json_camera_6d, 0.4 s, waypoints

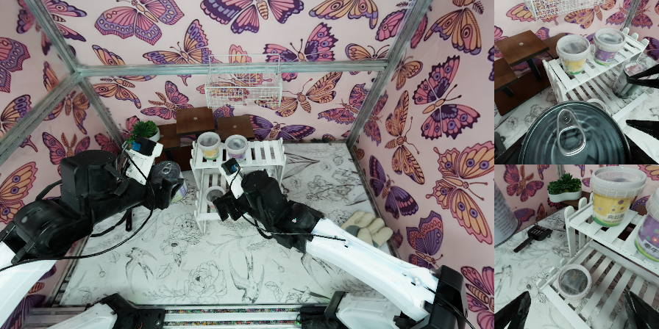R -58 69 610, -62 -23 75, 72 -54 44, 91. L -197 30 542, 44 -26 86, 87 38 -32, 74. Camera 802, -1 -64 -77
{"right": {"position": [-0.058, 0.069, 0.610], "rotation": [-0.307, -0.809, -0.501, 0.718, -0.543, 0.435], "gripper": 0.091}, "left": {"position": [-0.197, 0.030, 0.542], "rotation": [0.242, -0.886, -0.396, 0.866, 0.381, -0.323], "gripper": 0.074}}

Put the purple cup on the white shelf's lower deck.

{"right": {"position": [0.026, -0.057, 0.593], "rotation": [-0.438, -0.742, -0.507, 0.484, -0.670, 0.563], "gripper": 0.092}, "left": {"position": [-0.197, 0.029, 0.542], "rotation": [0.242, -0.885, -0.397, 0.867, 0.381, -0.322], "gripper": 0.069}}
